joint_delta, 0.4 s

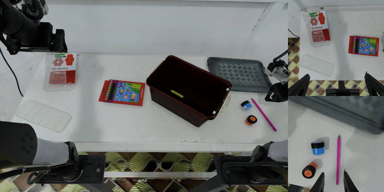R joints -32 85 59 -54 -11 -47, 257 -436 101, 25 7 -97, 28 -96 1, 29. L joints 12 76 99 -86 6 12, 267 350 320, 48 0 -88, -2 -100 -1, 92. Camera -130 75 654, 58 -1 -82, 0 -100 2

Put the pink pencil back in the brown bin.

R452522461541498459501
